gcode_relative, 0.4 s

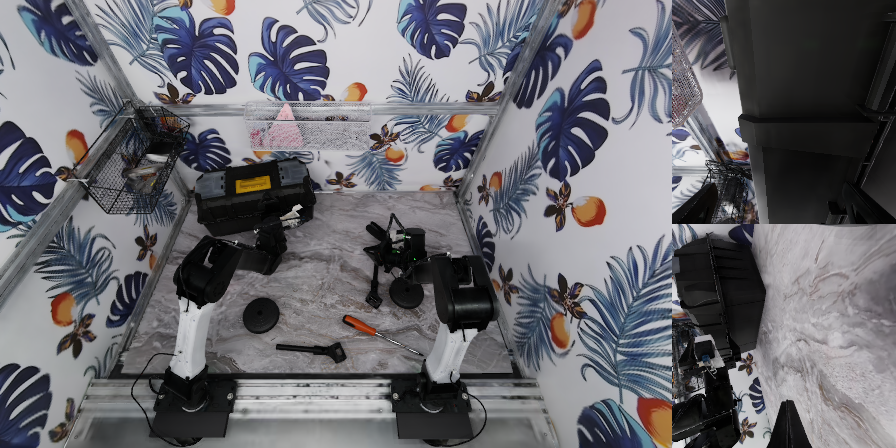R 415 -163 80, 54 73 -42, -27 -33 -91, 0. L 554 170 153, 96 27 1, 1 -1 -100, 92. Camera -125 -60 894, 63 0 -78, 0 -100 0

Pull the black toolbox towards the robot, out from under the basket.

T2 G91 G1 X1.0 Y-0.4 Z6.2 A-0.2 B-0.2 C0.2 S92.2
